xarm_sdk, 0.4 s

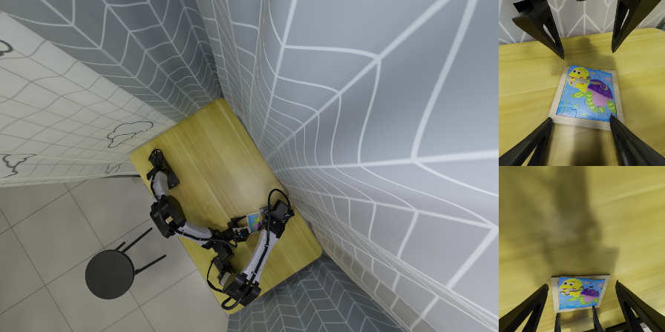R 331 -192 44, -1 -16 -99, -21 -96 16, 89. L 215 -158 16, 83 -17 -54, -20 -98 0, 77. Camera 368 55 1078, 2 3 -100, 84 -54 0
right.set_servo_cartesian([330.5, -191.6, 44.2, 170.8, -1.2, -12.3])
right.set_gripper_position(827)
left.set_servo_cartesian([214.7, -157.7, 16.4, -179.7, -57.5, -12.1])
left.set_gripper_position(712)

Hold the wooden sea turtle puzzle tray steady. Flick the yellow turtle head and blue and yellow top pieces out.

right.set_servo_cartesian([320.3, -168.1, 45.1, 173.8, -0.2, 4.6])
right.set_gripper_position(807)
left.set_servo_cartesian([206.0, -150.2, -11.1, -176.8, -52.5, -16.0])
left.set_gripper_position(714)
